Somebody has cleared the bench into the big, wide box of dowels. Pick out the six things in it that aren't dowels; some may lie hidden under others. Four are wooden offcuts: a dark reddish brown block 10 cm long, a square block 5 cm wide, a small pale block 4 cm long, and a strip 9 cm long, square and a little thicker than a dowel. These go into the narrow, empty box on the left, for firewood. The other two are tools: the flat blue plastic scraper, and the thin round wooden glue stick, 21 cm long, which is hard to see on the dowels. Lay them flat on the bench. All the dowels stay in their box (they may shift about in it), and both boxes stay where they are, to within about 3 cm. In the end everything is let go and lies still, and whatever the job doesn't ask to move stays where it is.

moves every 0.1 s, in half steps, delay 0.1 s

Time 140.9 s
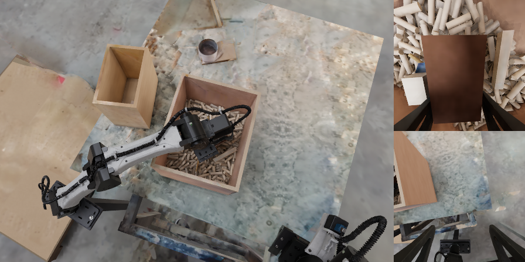C573 R562662233526588541587497451094 L507714302513598512543506410072

hold
L500496500
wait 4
L499498499500500500460
L499498499500500500460
L499498499500500500460
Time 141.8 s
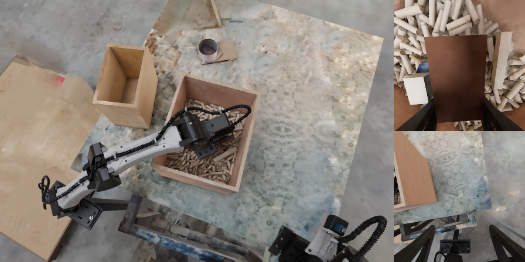C573 R562662233526588541587497451094 L508714302513598512543506410060

L499498499500500500460
L499498499500500500460
L497484500501500499490
L496470502503498494490
L494444497504498490490
L493418496505500486490
L490392493506498479490
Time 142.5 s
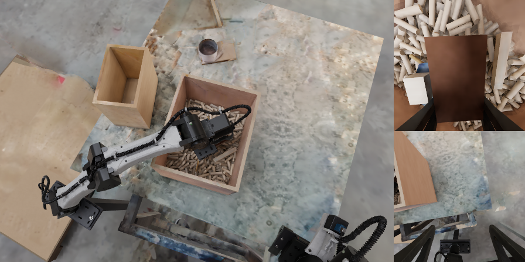C573 R562662233526588541587497451094 L508714302513598512543506410060

L487368493508498474490
L488382495506498476490
L490412496505498483490
L491446497502498489490
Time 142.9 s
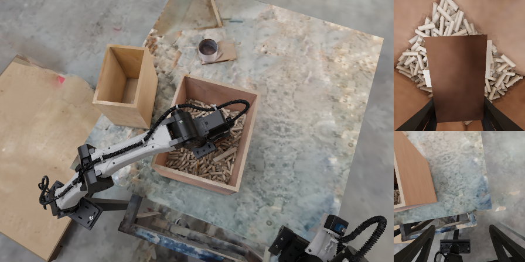C573 R562662233526588541587497451094 L507703301521597515544504410060

L491464497501498493490
L493464499501498493490
L492464500501496493490
L492464500503496494490
L494468500503498494490
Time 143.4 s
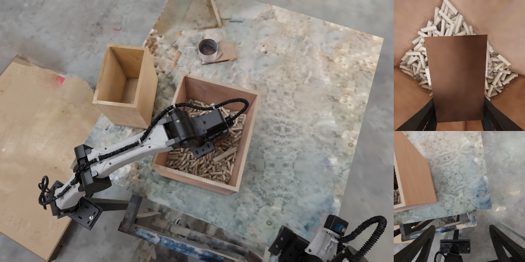C573 R562662233526588541587497451094 L507701301522596514544503410060

L497478500
L500490500
hold
L501506501
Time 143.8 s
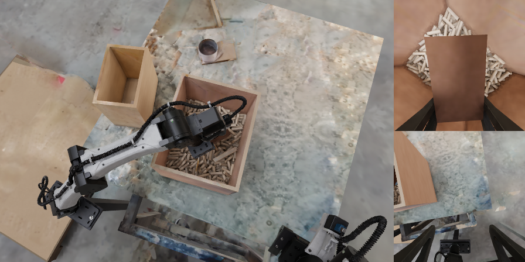C573 R562662233526588541587497451094 L506696301525596516544503410060

L503504503
L503504503
L503504503
L503504503
L503504503
L503504503
L503504503
L501506501
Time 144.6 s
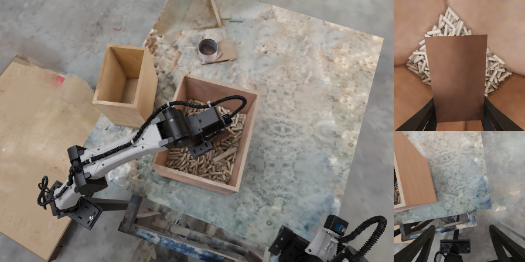C573 R562662233526588541587497451094 L506696301525596516544503410060

L501508501
L500510500
L501510501
L497482506498496493490
L493454510498492485490
L482408519496488472490
L474364522497484459490
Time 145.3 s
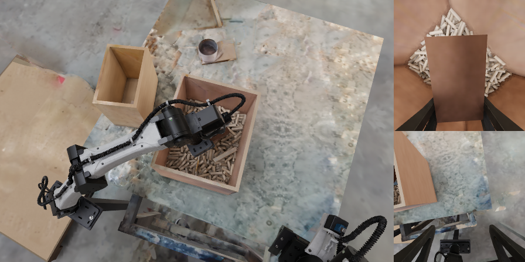C573 R562662233526588541587497451094 L505695303526595515547501412060

L459326527500480450490
L447308527504478446490
L426328538507472454490
L411356549509468464490
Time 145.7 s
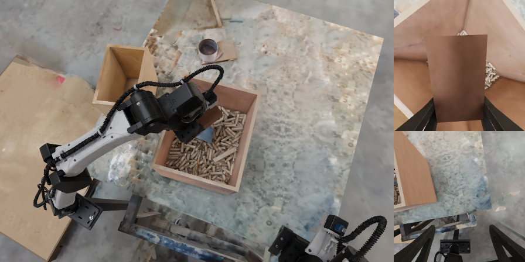C573 R562662233526588541587497451094 L498676309540589520557492418060

L395396561509462478490
L382428568507458490490
L372456570506452500490
L365474572506450505490
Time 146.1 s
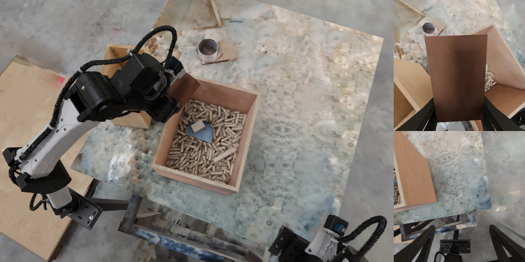C573 R562662233526588541587497451094 L482659321545583532571487431060

L358490573506446511490
L356498573508446515490
L360514572508446518490
L363528569505446521490
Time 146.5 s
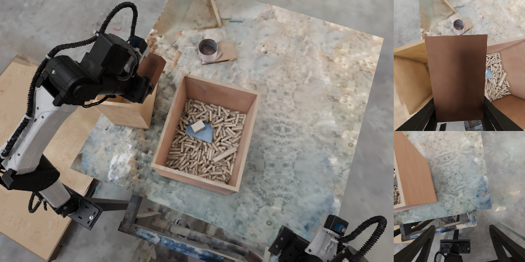C573 R562662233526588541587497451094 L461660334530586542588492453060

L375556564498450523490
L388572562495454523490
L424602550487466517490
L458622543482476511490
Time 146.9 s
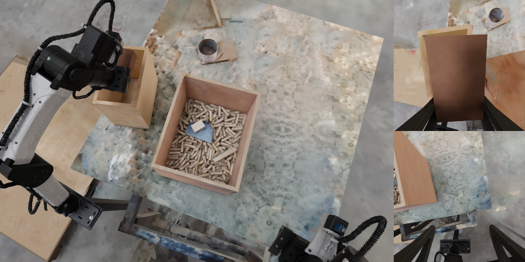C573 R562662233526588541587497451094 L438673343506592538598502479060

L497632533479486499490
L524640527477494492490
L533622523483498489490
L532598519488500489490
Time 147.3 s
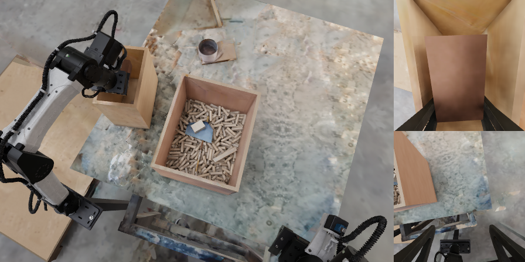C573 R562662233526588541587497451094 L436690344502596527599502485060

L525578517494500489490
L519574518495500490490
L515584516493500493490
L512592514491500495490
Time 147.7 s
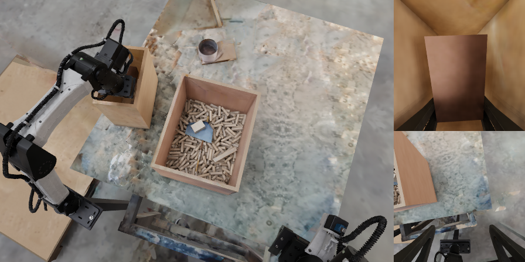C573 R562662233526588541587497451094 L438702346506597523599498486060

L515596514493500493490
L513594512494502495490
L515590519498502493490
L515588525503502491490
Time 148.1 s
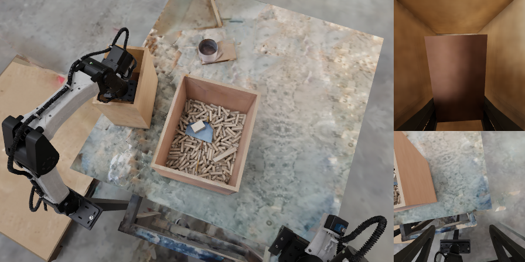C573 R562662233526588541587497451094 L438712346507598519599496486060

L515584531505502491490
L515582533507502490490
L515568531508502491490
L512574519503504494490
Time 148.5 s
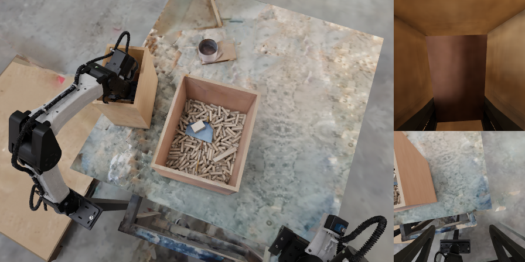C573 R562662233526588541587497451094 L439719352511596524599492488060

L508574497494504500490
L504572481487506502490
L504572481487506502514
L504572481487506502505
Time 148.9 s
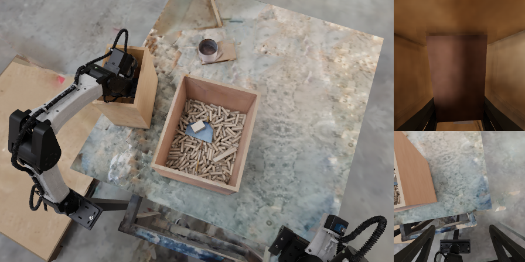C573 R562662233526588541587497451094 L440719355513595529599490488060

L504572481487506502500
L501560482487504505500
L501536487493504505500
L506508497
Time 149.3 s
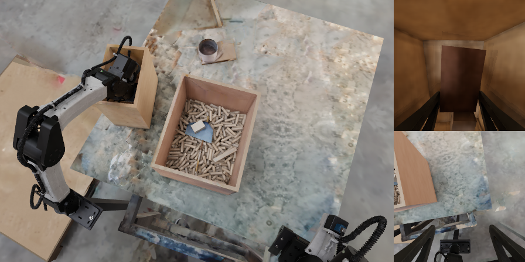C573 R562662233526588541587497451094 L440729353512597523599491488065

L506496500
L501496499
L500496497
L500496497
